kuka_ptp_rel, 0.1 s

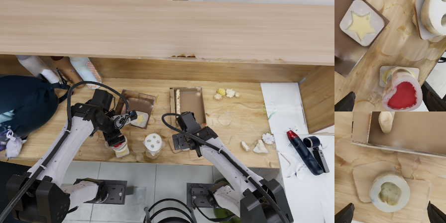R joints 30 77 45 -43 5 15, 234 -122 73, 27 6 -96, 26 -97 1, 92. L joints -9 80 61 -64 12 53, 246 174 124, 9 -21 -97, -89 -46 2, 91. Camera 20 -33 852, 41 1 -91, 3 -100 1

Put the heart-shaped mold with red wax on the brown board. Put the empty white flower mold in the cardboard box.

L: PTP_REL {A1 1.19, A2 -0.58, A3 -0.21, A4 -2.35, A5 0.26, A6 6.28}
L: GRIP(91.8)
